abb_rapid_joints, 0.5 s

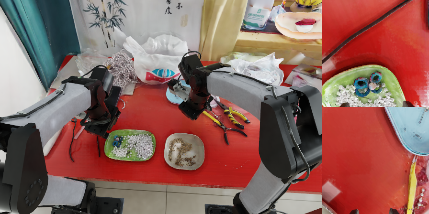R joints 27 96 70 -48 7 -24, 325 -83 85, 27 2 -96, 74 -65 19, 30. L joints -8 76 50 -55 1 -80, 240 200 76, 14 -2 -99, 94 -30 14, 53. Camera -120 3 699, 60 4 -80, 6 -100 0
T_ROB_R: MoveAbsJ [26.7,96.2,69.5,-48.2,6.9,-24.1], vmax, fine, tool0;
T_ROB_R: g_MoveTo 29.9;
T_ROB_L: MoveAbsJ [-7.9,76.3,50.2,-54.7,0.9,-79.9], vmax, fine, tool0;
T_ROB_L: g_MoveTo 52.6;

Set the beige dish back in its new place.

T_ROB_R: MoveAbsJ [18.2,86.3,59.4,-53.6,-8.9,-7.9], vmax, fine, tool0;
T_ROB_R: g_MoveTo 30.0;
T_ROB_L: MoveAbsJ [14.0,68.5,49.7,-56.2,15.2,-36.2], vmax, fine, tool0;
T_ROB_L: g_MoveTo 53.4;
